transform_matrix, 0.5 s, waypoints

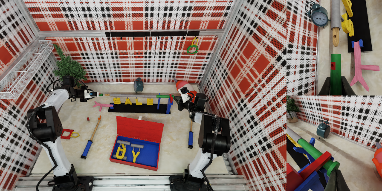R 472 -283 152, 76 59 -27, 62 -79 0, 0. L 505 263 151, 48 -61 -63, -77 4 -63, 18. Camera -124 -61 882, 65 -1 -76, -1 -100 0
right matrix: 0.210 0.616 0.759 0.472 0.164 -0.787 0.594 -0.283 0.964 0.000 -0.266 0.152; gripper: 0.000
left matrix: -0.411 -0.775 0.480 0.505 -0.788 0.037 -0.615 0.263 0.458 -0.631 -0.626 0.151; gripper: 0.018

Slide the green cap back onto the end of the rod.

right matrix: 0.207 0.616 0.760 0.472 0.164 -0.788 0.594 -0.283 0.964 0.002 -0.265 0.152
left matrix: -0.451 -0.726 0.519 0.505 -0.779 0.036 -0.626 0.259 0.436 -0.686 -0.582 0.147; gripper: 0.012
